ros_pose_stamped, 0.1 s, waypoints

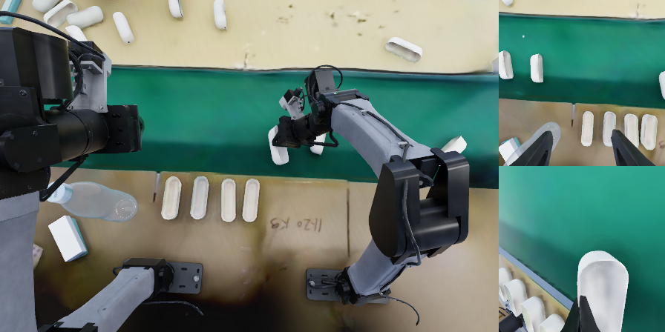R 358 -45 40, -2 57 -82, 12 -82 -57, 0. L 276 242 297, 48 4 -88, 7 -100 -1, 59. Camera 103 16 702, 27 1 -96, 5 -100 0
right_pose: {position: {x: 0.3583, y: -0.0447, z: 0.0403}, orientation: {x: -0.953, y: -0.059, z: -0.008, w: 0.297}}
right_gripper: {position: 0.0000}
left_pose: {position: {x: 0.2761, y: 0.2416, z: 0.2970}, orientation: {x: -0.968, y: -0.033, z: -0.248, w: 0.011}}
left_gripper: {position: 0.0592}

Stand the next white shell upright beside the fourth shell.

right_pose: {position: {x: 0.3620, y: -0.0418, z: 0.0808}, orientation: {x: -0.947, y: -0.068, z: -0.024, w: 0.312}}
left_pose: {position: {x: 0.2763, y: 0.2421, z: 0.2974}, orientation: {x: -0.969, y: -0.035, z: -0.246, w: 0.010}}
left_gripper: {position: 0.0600}
